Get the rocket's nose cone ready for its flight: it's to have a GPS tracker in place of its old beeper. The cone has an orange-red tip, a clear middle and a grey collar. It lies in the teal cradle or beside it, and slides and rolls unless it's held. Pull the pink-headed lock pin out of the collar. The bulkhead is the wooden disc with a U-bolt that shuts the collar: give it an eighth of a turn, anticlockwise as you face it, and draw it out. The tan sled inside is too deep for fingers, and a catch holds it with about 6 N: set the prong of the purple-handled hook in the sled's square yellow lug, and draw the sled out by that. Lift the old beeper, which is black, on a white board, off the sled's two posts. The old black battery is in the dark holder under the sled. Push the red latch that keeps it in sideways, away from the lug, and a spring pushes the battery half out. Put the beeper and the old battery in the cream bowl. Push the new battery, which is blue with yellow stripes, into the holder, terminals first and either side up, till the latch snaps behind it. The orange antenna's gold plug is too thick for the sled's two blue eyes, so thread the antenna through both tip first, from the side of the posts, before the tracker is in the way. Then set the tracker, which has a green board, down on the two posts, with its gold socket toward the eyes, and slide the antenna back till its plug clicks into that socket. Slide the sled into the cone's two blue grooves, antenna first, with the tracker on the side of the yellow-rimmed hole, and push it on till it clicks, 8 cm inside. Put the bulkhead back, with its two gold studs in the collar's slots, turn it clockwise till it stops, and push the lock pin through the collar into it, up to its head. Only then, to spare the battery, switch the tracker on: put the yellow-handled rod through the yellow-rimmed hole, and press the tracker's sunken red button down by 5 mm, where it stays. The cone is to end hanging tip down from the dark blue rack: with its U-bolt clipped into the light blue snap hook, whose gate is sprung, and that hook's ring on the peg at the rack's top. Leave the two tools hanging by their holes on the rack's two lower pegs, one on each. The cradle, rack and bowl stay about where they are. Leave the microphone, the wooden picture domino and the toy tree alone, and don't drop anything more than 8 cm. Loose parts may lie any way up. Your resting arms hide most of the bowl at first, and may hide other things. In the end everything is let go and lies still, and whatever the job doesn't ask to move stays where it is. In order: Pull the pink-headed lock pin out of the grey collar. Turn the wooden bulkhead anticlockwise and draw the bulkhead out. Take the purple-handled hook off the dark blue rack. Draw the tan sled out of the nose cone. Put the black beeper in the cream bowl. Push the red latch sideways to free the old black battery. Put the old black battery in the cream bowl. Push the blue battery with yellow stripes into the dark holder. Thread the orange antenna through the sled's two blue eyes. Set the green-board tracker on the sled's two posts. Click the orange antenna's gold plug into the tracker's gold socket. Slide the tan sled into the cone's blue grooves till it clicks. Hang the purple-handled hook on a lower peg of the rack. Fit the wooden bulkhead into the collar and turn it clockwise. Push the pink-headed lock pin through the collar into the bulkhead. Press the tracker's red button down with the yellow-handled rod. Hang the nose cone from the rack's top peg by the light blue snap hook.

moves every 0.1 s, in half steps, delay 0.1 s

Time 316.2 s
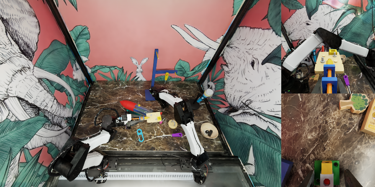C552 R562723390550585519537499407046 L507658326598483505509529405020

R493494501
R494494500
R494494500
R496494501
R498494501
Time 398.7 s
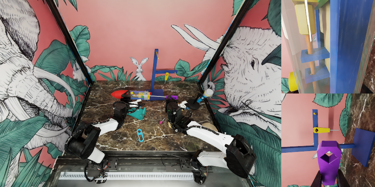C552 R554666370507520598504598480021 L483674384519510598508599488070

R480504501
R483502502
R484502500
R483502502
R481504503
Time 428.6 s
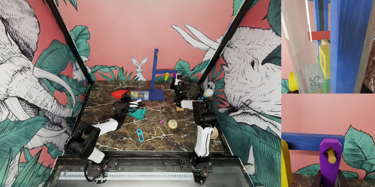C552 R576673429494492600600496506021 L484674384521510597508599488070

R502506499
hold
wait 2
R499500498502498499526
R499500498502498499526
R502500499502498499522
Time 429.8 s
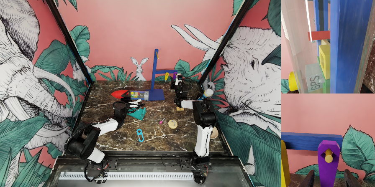C552 R576673429493491599600496506045 L484674384521510597508599488070

R499506498
R499506498
R499506498
R499504498
hold
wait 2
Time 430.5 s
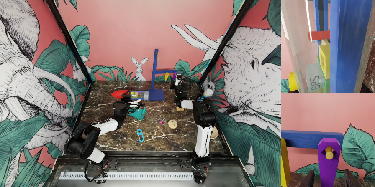C552 R576674428493492599600496507045 L484674384521510597508599488070

hold
R501498470500502500500
R502494441503504500500
R503486439
R501458433506502500500
R500442429504502499500
R503452424499502498500
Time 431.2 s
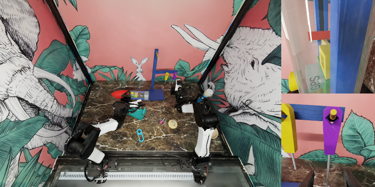C552 R576683419493500600600495507045 L484674384521510597508599488070

R497464426485498497500
R492482430469494495500
R487496427455492491500
R482508423448488489500
R480516425444488487500
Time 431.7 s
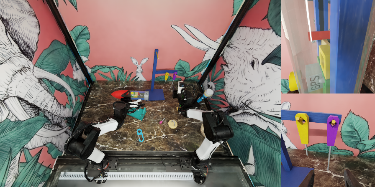C552 R576676404491512599599493510045 L484674384521510597508599488070

R482524423441488487500
R486532420439488487500
R486526417439488487500
R488518413440490488489
R487518408440490486488
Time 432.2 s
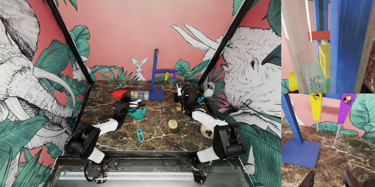C552 R573679391486544589598491519044 L484674384521510597508599488070

R489520404440490486493
R493522400437490485500
R495520396437490485500
R495514393440490486500
R494512392440490486500
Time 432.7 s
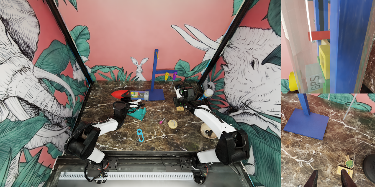C552 R571683378486572568596492528035 L484674384521510597508599488070

R495514390440490486500
R497514389439490484500
R498520388437490483500
R500520387436492481500
R501516385436492481500
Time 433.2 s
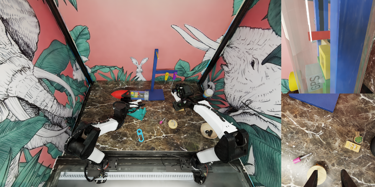C552 R568685363490591540593494537035 L484674384521510597508599488070

R503516387436496481500
R505518393439498481500
R508512411451502486500
R510514428462502490500
R508512442472502492500
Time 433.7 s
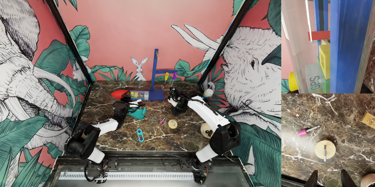C552 R567691349498600509591498542035 L484674384521510597508599488070

R505514451478502493500
R505516454479502494500
R507518462483502496500
R509514471489502496500
R507514478492502497500
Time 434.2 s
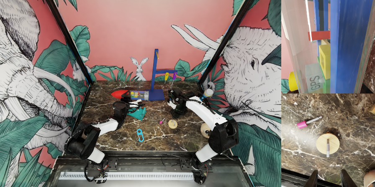C552 R567694345500600502590499543035 L484674384521510597508599488070

R505512485
R505512490497502500500
R505510490
R507506486
R505498485
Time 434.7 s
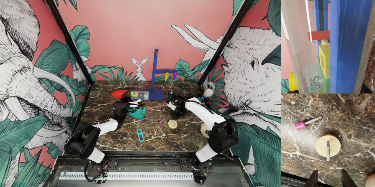C552 R567698345500600502590499543035 L484674384521510597508599488070

R504496483495502497500
R506496482493502498500
R507496481493502498500
R508496482493502498500
R506496482495502497500
R504496486
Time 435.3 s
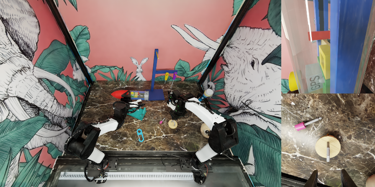C552 R567698345500600502590499543035 L484674384521510597508599488070

R503496492
R503496497
R500496500
R501496502
R500496503
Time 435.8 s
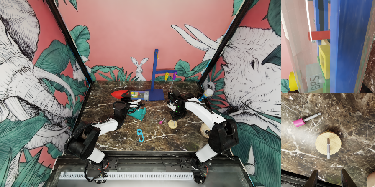C552 R568698344501600500591499541035 L484674384521510597508599488070

R500496503
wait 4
R497522503
R497544503501500502500
R497544503
R494542508
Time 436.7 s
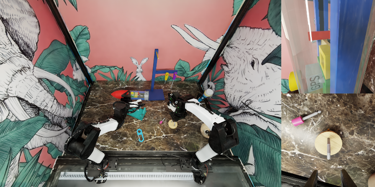C552 R568701342502600498591499541035 L484674384521510597508599488070

R492538515505500503500
R493538514
R494538511
R495534512
R495534510
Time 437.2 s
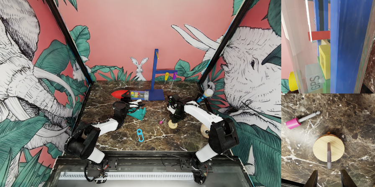C552 R568706343501600501591499541035 L484674384521510597508599488070

R495536507
R495536507
R497534505
R498530504
R498528504
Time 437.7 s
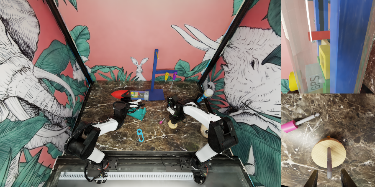C552 R568710343500600501591499541035 L484674384521510597508599488070

R498524504
R498520504
R500518503
R500518500
R500518500
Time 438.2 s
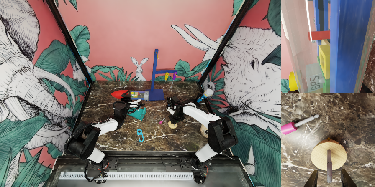C552 R568711343500600502591499541035 L484674384521510597508599488070

R500516500
R498514501
R500508500
hold
hold
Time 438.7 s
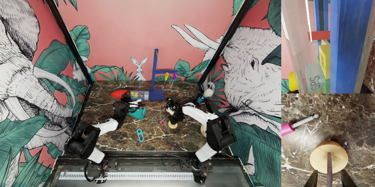C552 R568713343501600501591499541035 L484674384521510597508599488070

hold
hold
R500500500500500500466
R500500500500500500466
R500500500500500500486
hold
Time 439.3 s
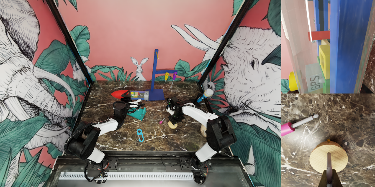C552 R568713343501600501591499541006 L484674384521510597508599488070

R500500500500500500495
R500500500500500500495
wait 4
R499470498
R499440496498500501495 L502500499
R497410497
R497418500
R491424502510504515495 L502496496502504499490
R489434502518508524495 L503494492504506499490
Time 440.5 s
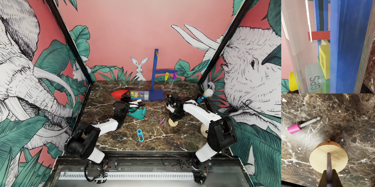C552 R567705345500600501591500541006 L484674384521510597508599488070

R481438503523512536495 L504494489504508499490
R477444504528514542495 L505494485506510498490
R471452506529512546495 L507494483506512498490
R465454512529510549495 L508492485507512499490
R462448520533508551495 L507490486507512499490
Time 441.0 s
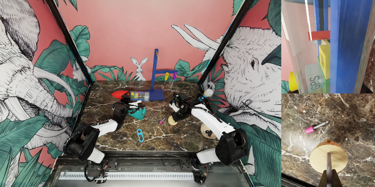C552 R565697343481597513593513536006 L485674382524510597508599488070

R460442524537506552495 L505488488509512498490
R458438525539504554495 L504490486509512498490
R457434527540500555495 L504490486509512498490
R455430528541498554495 L504490486507512499490
R454426526544494554495 L504488486509512498490
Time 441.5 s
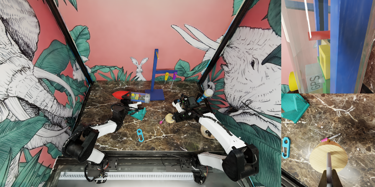C552 R561692343457585530588533534006 L486674380530508595508599489070

R454422526546492553495 L504488486509512498490
R455418528546490553495 L504490483510512499490
R455414528549486553495 L504492483508512501490
R456410525550484552495 L504490483508512501490
R456408522552480551495 L505488485509512498490
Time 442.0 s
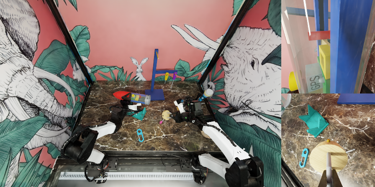C552 R556686345435564542576549543006 L487673378536506593508599491070

R457402521555478548495 L505488485509512498490
R457404521555476545495 L505490485509512498490
R459404520556474544495 L504492483509512498490
R458402515557470541495 L504492483507512499490
R458400512557468538495 L504492483507512499490
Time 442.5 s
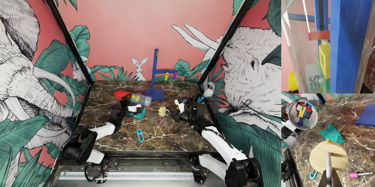C552 R548678348417533545556556562006 L488672375542503591508599493070

R456406517555476530495 L503492485507510499490
R456414519549484523495 L501496489507508499490
R462426520541492517495 L501500492506506500490
R466440513532494512495 L499500496
R474450512526496509495
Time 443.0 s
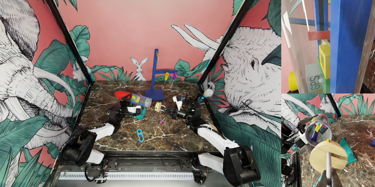C552 R542672351410516540543551575006 L489671374545501589509599494070

R476458512522498507495 L497502500
R479460513520500504495 L497504500500500500490
R481460514520502504495 L498506501
R482456516520502504495 L500508500
R480456517520502504495 L498508501
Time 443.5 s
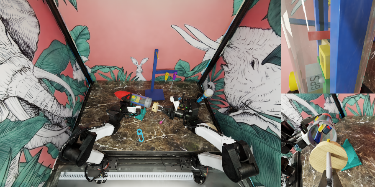C552 R537672351408515537540550577006 L489671374546500589509599495070

R486452517521502506495 L498508501
R492448515521502506495 L498508501
R496448517521504506495 L498508501
R496448514521502506495 L498508501
R496448514519502507495 L498508501
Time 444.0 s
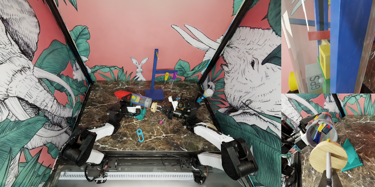C552 R536673351408515537540550577006 L489671374546500589509599495070

R496448514519502507495 L500508503
R496456511518502506495 L501508502
R498472507514502504495 L501506502
R498488501507502502495
R500496500
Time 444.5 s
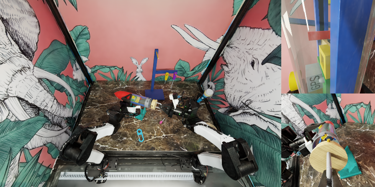C552 R535667353408510539539545581006 L489671374546500589509599495070

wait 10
R502504499
R502504499
R502504499
R502506499
R502506499
R502506499
R500506500
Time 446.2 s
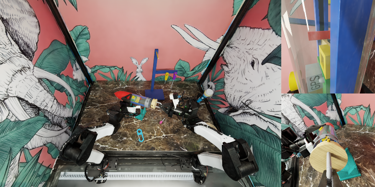C552 R535666353409509540539544581006 L489671374546500589509599495070

hold
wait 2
R497508500497500497495
R493512501495500494495
R490514501496500493495
R486502502
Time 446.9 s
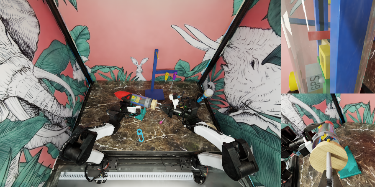C552 R535668353409511539540546580006 L489671374546500589509599495070

R483488504
R487484506507500499495
R491478508508500501495
R495478510508500501495
R495478510508500501495
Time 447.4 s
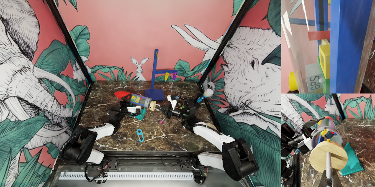C552 R533670352409514538540547578006 L489671374546500589509599495070

R495478510508500501495
R495478510508500501495
R497482508508500501495
R497492505
hold
hold
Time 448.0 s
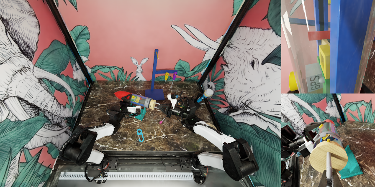C552 R533667353409513539540545580006 L489671374546500589509599495070

hold
R501496502
R500496500
R501496502
hold
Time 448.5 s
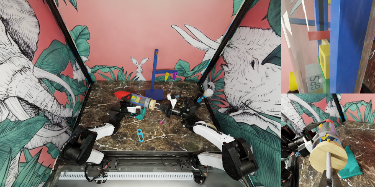C552 R532667353409513539540544580006 L489671374546500589509599495070

hold
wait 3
R495496504501500502495
R492492507503502503495
R489488509505502503495
R491490505
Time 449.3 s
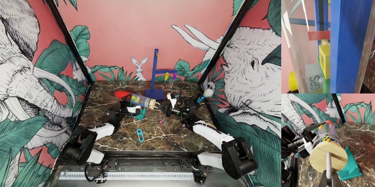C552 R532667354409511539540543581006 L489671374546500589509599495070

R490492506
R488496508
R490498506
R487500506498502504495
R484500506 L503500497
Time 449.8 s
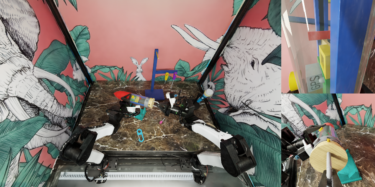C552 R530666355409510540540541582006 L488671374544500590509599495070

R485500505
R484500503 L507500496
R481500503 L509498495
R484496503 L509498495
R487498503497500500495 L504500499
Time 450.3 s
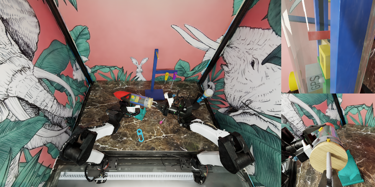C552 R528667356409510539540542582006 L488672374545501589510599494070

R490502504 L500498500
R488506505496500498495
R491506505
R493506501
R494504500
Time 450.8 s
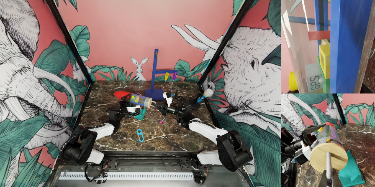C552 R526667356408510539539543581006 L488672374544501590509599495070

R494504500
R493504498
R493504498
R494504500
R496504498
R496504498 L503500497
R497504497 L506498498
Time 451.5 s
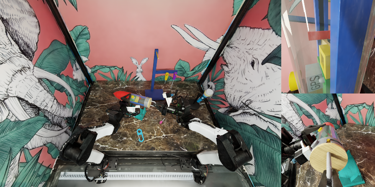C552 R526667357409511539540543581006 L487672375544501590509599495070

R499502496490498504495 L506498498
R502502496482496507495 L506498498
R502502496471496512495 L506498498
R503502497463498516495 L506498498
R504500499455500518495 L506498498
R504500499450502522495 L506498498
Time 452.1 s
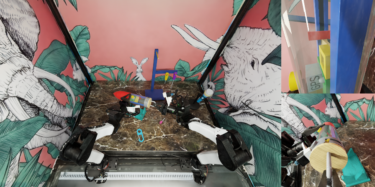C552 R526668357408511539538554575006 L487672375544501590509599494070

R504500499447502522495 L505496496
R504500499446502523495 L503496497
R504500499446502523495 L503496497
R504500499447502522495 L503496497
R504500499450502522495 L503496497
